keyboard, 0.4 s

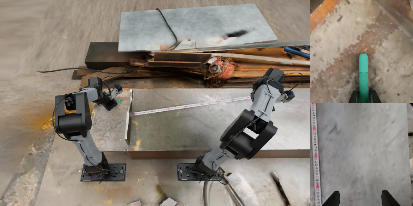R 521 695 365, 53 84 3, 4 1 -100, 53. L -233 866 478, 31 90 30, 71 -1 -70, 17. Camera 871, 1 87 49, 100 -1 0

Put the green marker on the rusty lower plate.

R> d4 f6 w13 L> d1 r5 z19
